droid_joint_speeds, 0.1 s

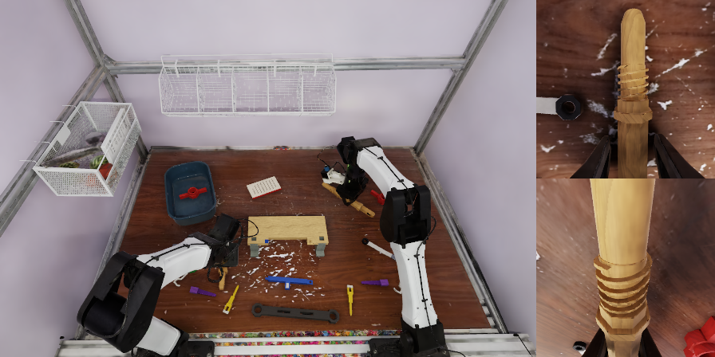R joints 11 141 129 -81 2 -38, 456 -224 48, -5 -6 -100, 75 -67 0, 22. L joints -27 85 39 -24 -10 -25, 270 198 14, 36 0 -93, 0 -100 0, 41. Camera -121 63 886, 63 -1 -78, -1 -100 0

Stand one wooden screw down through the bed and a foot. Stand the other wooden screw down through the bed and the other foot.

[0.00, 0.00, 0.00, 0.00, 0.00, 0.00, 0.91, -0.02, 0.00, -0.05, 0.16, -0.03, 0.00, 0.52]
